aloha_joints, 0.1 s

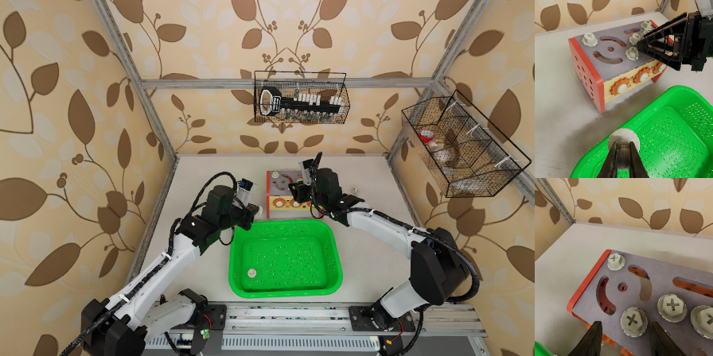R joints 33 92 64 -1 -2 15, 404 -36 200, 71 51 -49, 44 -86 -25, 43. L joints -29 62 52 -26 13 -6, 283 110 227, 59 -57 -57, -57 -80 20, 11. Camera -112 57 875, 63 2 -77, 1 -100 -1
[-0.499, 1.074, 0.906, -0.447, 0.225, -0.099, 0.12, 0.578, 1.599, 1.121, -0.025, -0.030, 0.265, 0.45]

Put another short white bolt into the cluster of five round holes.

[-0.497, 1.059, 0.803, -0.140, 0.278, -0.260, 0.00, 0.535, 1.535, 1.022, 0.194, -0.154, 0.484, 0.45]
